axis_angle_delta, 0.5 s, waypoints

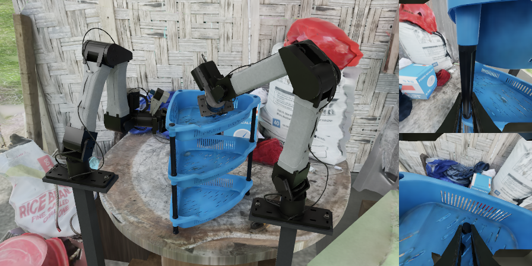R 278 -35 358, 81 20 -54, 35 -92 18, 17. L 305 95 276, 23 -97 -6, -97 -23 0, 17. Camera -818 -287 879, 85 23 -48, 27 -96 0

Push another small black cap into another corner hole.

right position: 0.0 0.2 0.7; rotation: -0.05 1.00 -0.05 18.1; gripper: 3.8
left position: -0.1 0.1 -0.3; rotation: 0.28 0.73 0.62 1.3; gripper: 0.0
